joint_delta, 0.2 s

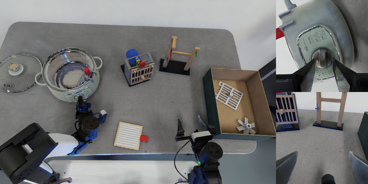R joints 2 1 1 -14 -7 -1, 235 -274 102, 95 14 -28, 14 -99 -2, 87. L joints -42 97 19 58 -62 89, 328 211 85, 92 35 -19, -28 22 -94, 29. Camera 15 -4 852, 42 -6 -90, -1 -100 6

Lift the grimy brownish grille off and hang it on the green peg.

R507510501512506502496 L493500500496491497501
